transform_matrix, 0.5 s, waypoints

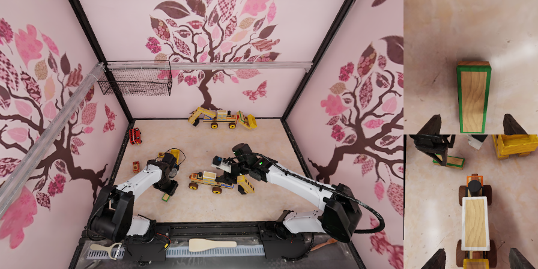R 223 -25 162, 15 70 -70, 98 -21 0, 59. L 195 234 44, 0 1 -100, -44 -90 0, 58. Camera -123 63 887, 63 -1 -77, -2 -100 0
right matrix: 0.142 0.979 0.148 0.223 0.686 -0.205 0.698 -0.025 0.714 0.002 -0.700 0.162; gripper: 0.059
left matrix: 0.899 -0.439 0.000 0.195 -0.438 -0.899 0.006 0.234 -0.003 -0.005 -1.000 0.044; gripper: 0.058

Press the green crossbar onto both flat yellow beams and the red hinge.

right matrix: 0.140 0.980 0.144 0.222 0.685 -0.201 0.701 -0.025 0.715 0.001 -0.699 0.163; gripper: 0.060
left matrix: 0.899 -0.439 0.007 0.197 -0.439 -0.899 0.001 0.231 0.006 -0.004 -1.000 0.042; gripper: 0.060
